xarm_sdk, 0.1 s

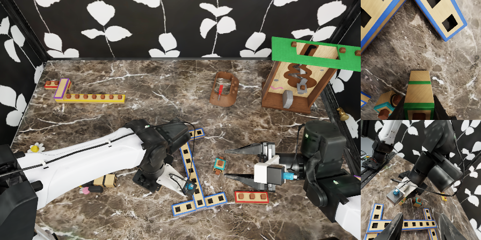R 195 -103 215, 9 99 -14, 88 -1 48, 49. L 208 79 62, 1 2 -100, -89 46 0, 31. Camera 1 5 712, 53 1 -85, 0 -100 -1
right.set_servo_cartesian([194.6, -102.8, 214.6, 105.8, -60.0, 161.0])
right.set_gripper_position(454)
left.set_servo_cartesian([208.0, 79.3, 62.5, 179.8, 1.1, -117.3])
left.set_gripper_position(286)

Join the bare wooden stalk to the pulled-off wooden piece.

right.set_servo_cartesian([194.6, -102.8, 214.8, 105.8, -59.9, 161.1])
right.set_gripper_position(456)
left.set_servo_cartesian([212.6, 76.3, 55.5, 180.6, 0.3, -117.6])
left.set_gripper_position(0)
